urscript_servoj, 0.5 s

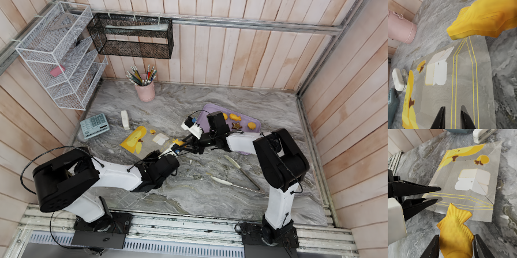R joints 32 112 61 6 -48 -16, 315 37 81, 0 88 -48, 92 -19 -33, 38. L joints -54 90 27 10 -48 8, 279 140 52, 84 12 -53, -33 -65 -68, 16. Camera -113 -22 842, 56 2 -83, 7 -100 2
servoj([0.5528, 1.9622, 1.0567, 0.1044, -0.8404, -0.2748]) # right
rq_move(152) # right
servoj([-0.9360, 1.5672, 0.4785, 0.1660, -0.8453, 0.1456]) # left
rq_move(211) # left

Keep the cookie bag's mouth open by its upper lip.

rq_move(157) # right
servoj([-0.9245, 1.5452, 0.4772, 0.1716, -0.8016, 0.1784]) # left
rq_move(255) # left
